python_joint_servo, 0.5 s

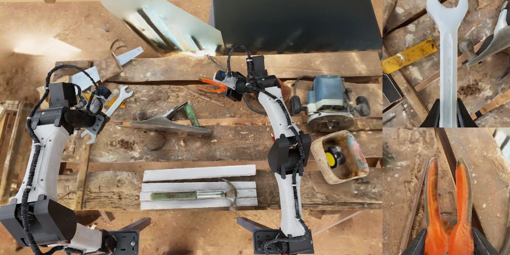R joints 9 157 142 -47 -36 -59, 589 -118 41, 28 63 -72, 95 -28 12, 53. L joints 8 107 90 -55 17 40, 425 318 151, 34 -24 -91, -57 -82 1, 21. Camera 161 16 924, 28 0 -96, -1 -100 0
right.servo_j([0.154, 2.738, 2.471, -0.828, -0.621, -1.022])
right.gripper.move(0.053)
left.servo_j([0.131, 1.863, 1.579, -0.964, 0.293, 0.692])
left.gripper.move(0.021)

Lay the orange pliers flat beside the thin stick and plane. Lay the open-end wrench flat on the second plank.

right.servo_j([0.156, 2.748, 2.371, -0.722, -0.623, -1.021])
right.gripper.move(0.012)
left.gripper.move(0.000)
